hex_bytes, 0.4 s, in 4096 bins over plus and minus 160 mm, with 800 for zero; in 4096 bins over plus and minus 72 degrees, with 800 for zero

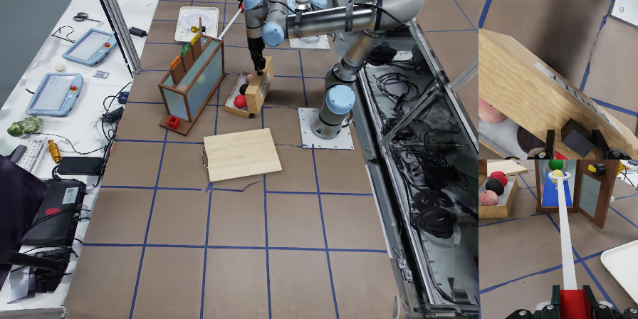R 47 861 1533, -35 53 -77, -92 -3 40, 25. L 121 819 941, 17 98 -12, 32 -17 -93, 37. Camera 1017, 3 87 49, 100 -4 0

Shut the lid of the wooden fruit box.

800800800800800800FE759F5EF8AC67E7678C990B
